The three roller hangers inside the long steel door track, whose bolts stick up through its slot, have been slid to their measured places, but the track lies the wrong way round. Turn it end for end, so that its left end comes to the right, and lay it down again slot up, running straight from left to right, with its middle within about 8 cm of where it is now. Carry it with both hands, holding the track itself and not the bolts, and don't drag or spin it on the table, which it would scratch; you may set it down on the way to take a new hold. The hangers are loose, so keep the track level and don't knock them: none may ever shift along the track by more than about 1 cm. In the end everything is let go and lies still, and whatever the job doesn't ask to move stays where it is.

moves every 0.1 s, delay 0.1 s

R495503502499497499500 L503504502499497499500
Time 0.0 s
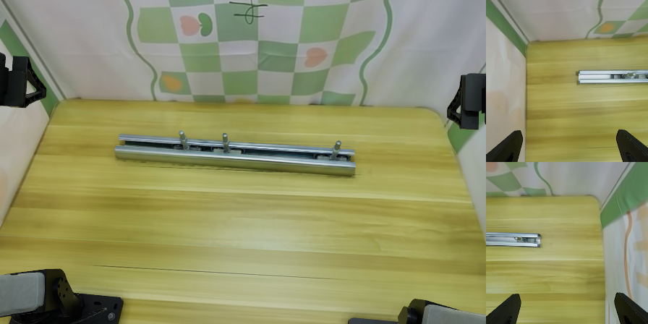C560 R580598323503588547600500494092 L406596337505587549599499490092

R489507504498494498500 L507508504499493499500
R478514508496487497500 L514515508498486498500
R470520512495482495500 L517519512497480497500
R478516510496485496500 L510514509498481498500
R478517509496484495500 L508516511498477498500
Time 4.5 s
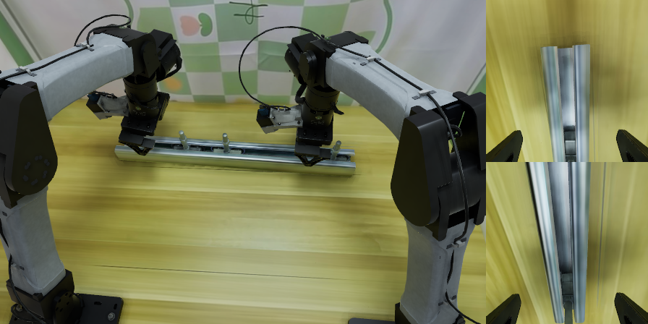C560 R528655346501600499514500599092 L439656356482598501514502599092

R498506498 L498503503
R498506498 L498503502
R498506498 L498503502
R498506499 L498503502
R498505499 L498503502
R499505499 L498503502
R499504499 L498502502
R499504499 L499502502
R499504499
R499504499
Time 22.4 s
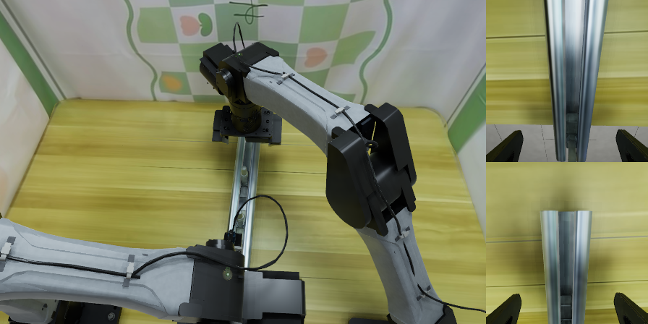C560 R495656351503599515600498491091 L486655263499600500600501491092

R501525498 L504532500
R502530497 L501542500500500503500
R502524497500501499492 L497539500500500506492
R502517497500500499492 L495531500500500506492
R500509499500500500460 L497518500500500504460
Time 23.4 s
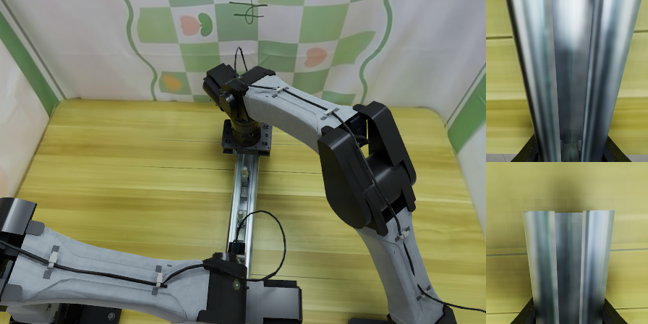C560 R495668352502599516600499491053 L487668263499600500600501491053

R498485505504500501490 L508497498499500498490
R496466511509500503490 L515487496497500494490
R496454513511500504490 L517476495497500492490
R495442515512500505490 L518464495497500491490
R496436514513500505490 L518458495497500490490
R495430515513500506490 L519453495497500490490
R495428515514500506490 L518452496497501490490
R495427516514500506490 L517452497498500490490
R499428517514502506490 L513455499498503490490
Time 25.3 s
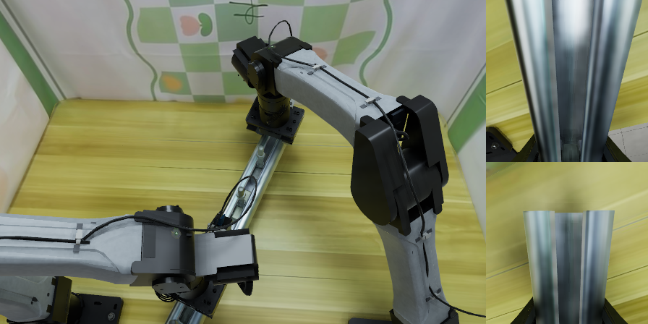C560 R512655354509599514589499454053 L471655276500600500589500454053

R525456510510518506490 L488480533504520494490
R522457509510517506490 L490480531504519494490
R522456508510517506490 L490479534504519494490
R522457507510519506490 L489479538505521494490
R520458507510517506490 L491480536505519494490
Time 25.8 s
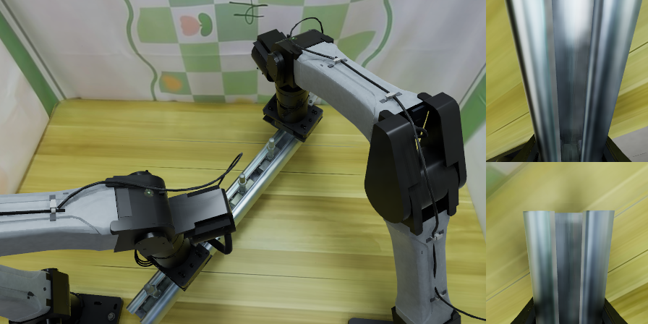C560 R521653355512599512576499435053 L464654287500600500577500436053

R519459507510518506490 L492482539505520494490
R519461506510519506490 L493483542504521495490
R518462505510518506490 L494484542504520495490
R518462505510518506490 L497484544504520496490
R518462505510519506490 L500484547504521496490
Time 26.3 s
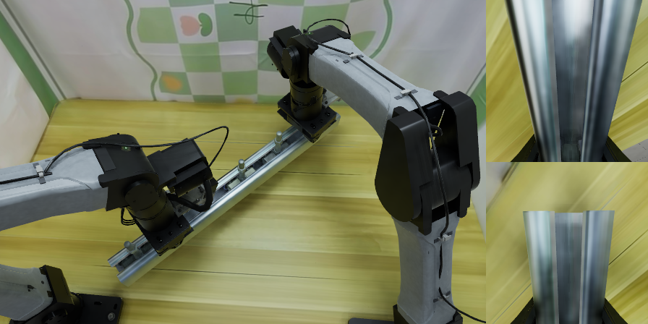C560 R527653354514599510560500420053 L456653301500600501561501421053

R519461506510519506490 L503484549504521496490
R518460505511520506490 L503484551504521496490
R515459505511520506490 L502484552504522496490
R514459504512520506490 L502484553504522496490
R511459505512521506490 L502484554504522496490
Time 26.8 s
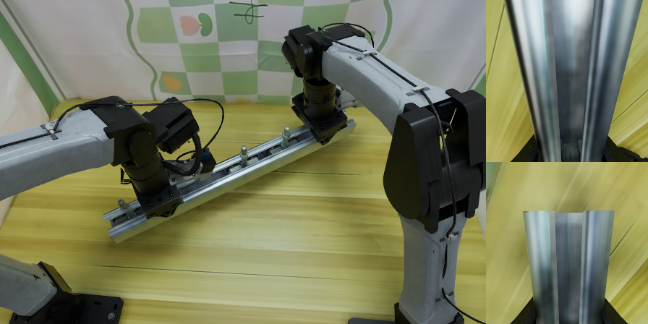C560 R534653354515599507541500409053 L453653318499600500541500409053

R510459504512521506490 L502484555504522497490
R508459504513521506490 L502483555505522497490
R506461504513521506490 L502484554505521497490
R504463504512521506490 L502485554505521497490
R504465505512521506490 L502486554505521497490
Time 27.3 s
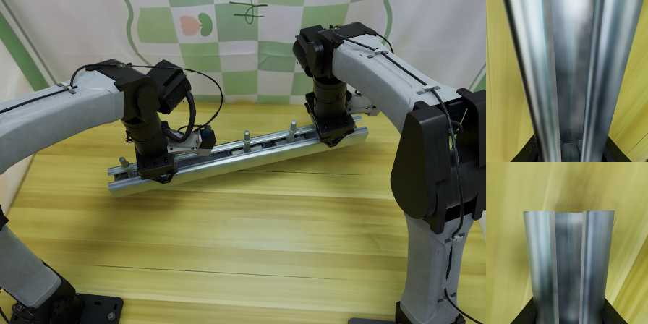C560 R539652352517598504518501402053 L451653336499600501518501402053

R502465506512516506490 L503486539504516497490
R500470505512515505490 L503487539504515498490
R499474504511516505490 L503489542504516499490
R500474506511516505490 L504489541505516499490
R500479510511514504490 L504492536506513498490
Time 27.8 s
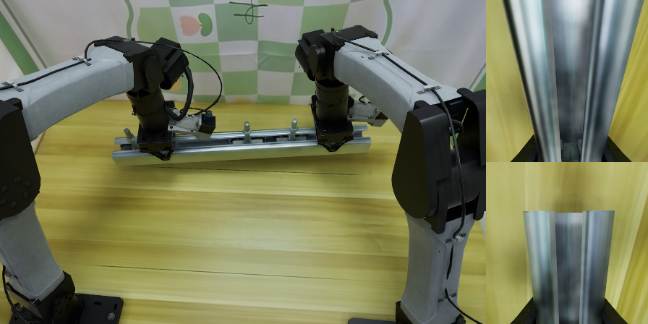C560 R540654350518598500500500400053 L451656350500600500500500400053

R498485511511511504490 L502495531505511499490
R498497511509509503490 L502505522504509499490
R498506512508507503490 L501513515503507500490
R498510510505505502490 L500517507501505500490
R499512506503504502490 L498519500498503500490
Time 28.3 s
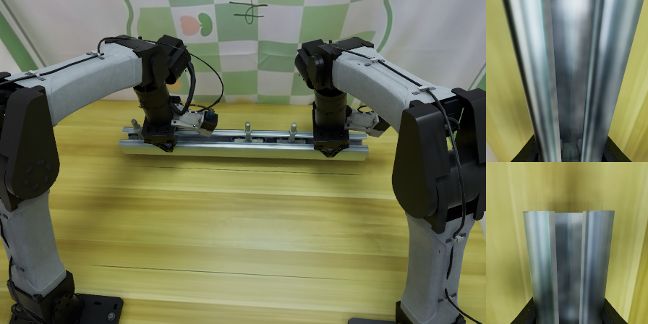C560 R540661350518598501494503400053 L451662356500600503494503400053

R499512504501504501490 L497517497497503501490
R499506505502503502490 L497510500498503501490
R499502506502503501490 L497504501499503501490
R500500505502503501490 L498504502499503501490
R501502503501503500490 L498506501499503500490
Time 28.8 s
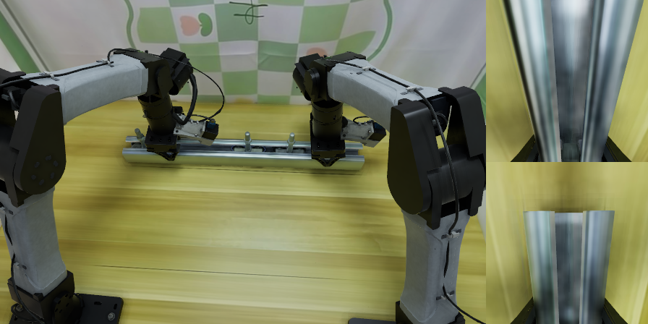C560 R540667349517599498494499400053 L451667355499600499494499400053

R501504502500503500490 L498507500498503501490
R502504501499503499490 L498509498497503500490
R503506500498503499490 L498510498497503500490
R503508500498503499490 L498512497496503500490
R503510499497503499490 L498513496496503500490
R502510499497503499490 L498513496496503500490
R502510499497503499490 L499513496496503500490
R502510499497503499490 L499513496496503500490
R503510499497503499490 L498513496496503500490
R502510499497503499490 L498513496496503501490
R502509499498503499490 L498513496496503501490
R501509499498502499490 L498513497496503500490
R502510498497503499490 L498513497496503500490
R502509499497503499490 L498513496496503500490
R502509499498503499490 L498513496496503500490
R501509499498502499490 L498513496496503500490
R501509498497502499490 L498513496496503501490
R502509499497503499490 L499513496496503500490
R502509499498503499490 L498513497496503500490
R502509499498503499490 L498513497496503500490
R502509498497503499490 L498513497496503500490
R502509499497503499490 L499513496496503500490
R501509499498502499490 L499513496496503500490
R501509499498502499490 L498513496496503500490
R501510498497503499490 L498513497496503500490
R502509499497503499490 L498513496496503501490
R502509499498503499490 L499513496496503500490
R502509499498503499490 L498513497496503500490
R502509499497503499490 L498513497496503500490
R502509499497503499490 L498513496496503500490
R501506499498502499540 L499509498497502500540
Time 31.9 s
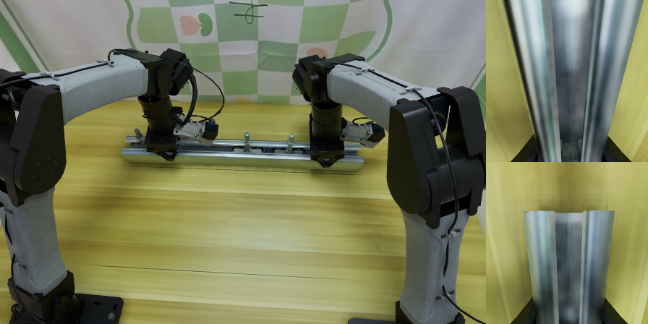C560 R539668349516599498494499400053 L450668355498600499494499400053

R500502500499501500540 L500504499499501500540
R501500500500500500530 L500501500500500500530
R501496501 L500498501
R501487501 L500489501
R501478501 L500480501
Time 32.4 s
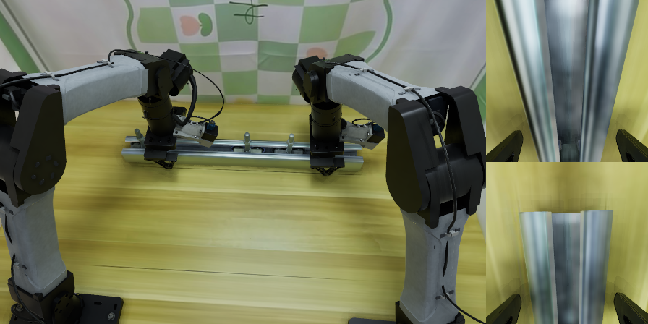C560 R540668347517598496492497400091 L450668354498600499493499400092

R500456505 L501457504
R499437508504499501500 L503435510504499498500
R501424510506498502500 L502421515507499496500
R503419511507499503500 L499418515508499496500
R510419510514498505500 L492422513509499496500
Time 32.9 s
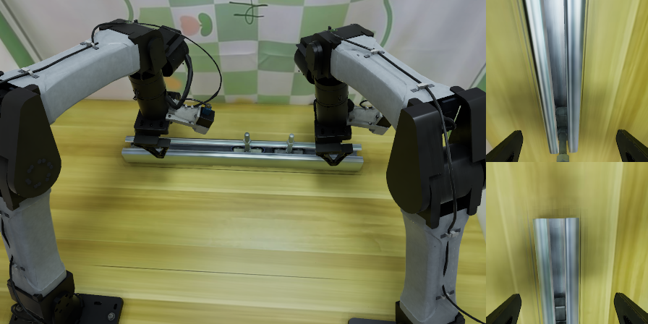C560 R540648346519598491492493401091 L449647352496600495493495400092

R517422509520498506500 L485427512511499495500
R526431504519498505500 L477436512514499494500
R529437502518498504500 L472443511516499494500
R521458501512497502500 L480462507511500496500
R513476500506497500500 L489478505506500498500
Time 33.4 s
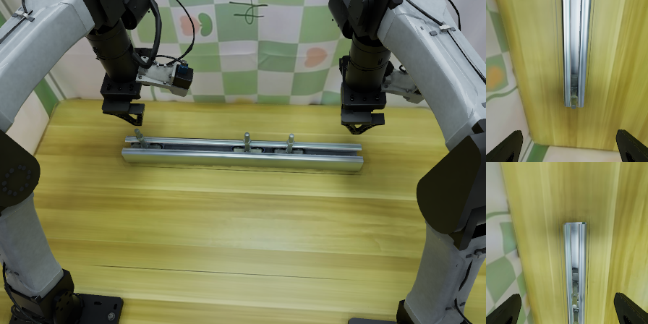C560 R547626348513599511491512401091 L443626356502600509494509401092

R505487501503497500500 L496490504
R504490501502497500500 L497494503
R504490502503498500500 L497494504
R504491501503498500500 L497494504
R504491501502498500500 L497494504
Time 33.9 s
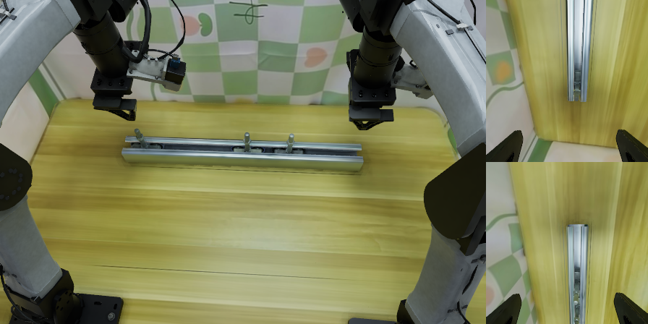C560 R548623348512598513492514401091 L442623356503599511493511401092

R504491500 L497494504
R504491501502498500500 L497494504
R504491502503498500500 L497495504
R504491501503498500500 L498498502
R504492501502498500500
R504492500
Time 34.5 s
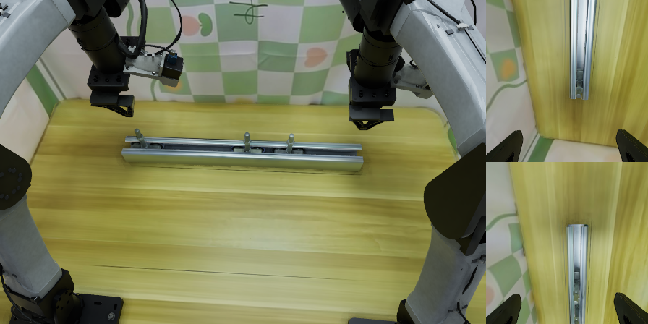C560 R548623348512598513492514401091 L441621356503599513494513401092

R504492500
R504492501502498500500
R504492501502498500500
R504491501502498500500
R504491501502498500500
R504492501503498500500
R504492502503498500500
R504492500
R505492500
R505492500
R505492500
R504492500
R504492500
R504492500
R504492500
R504492500
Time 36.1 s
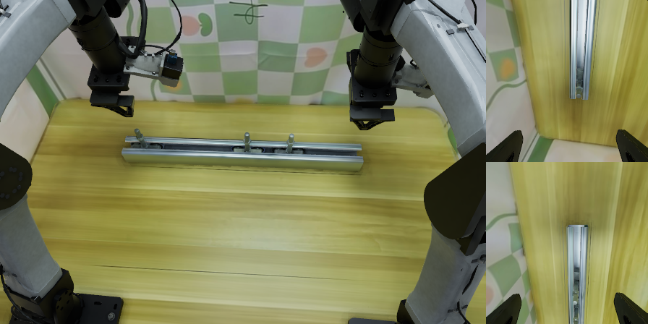C560 R548623348513598513493514401091 L441621357503599512494512401092

R504492500
R503492500
R503492499
R502493500
R501494500
R501495500
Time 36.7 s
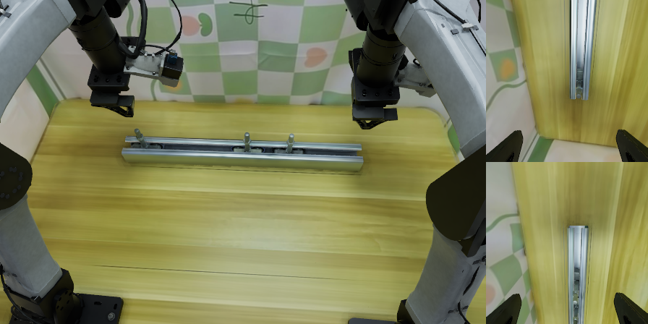C560 R549623348512598514493515401091 L441621357503599512494512401092

done
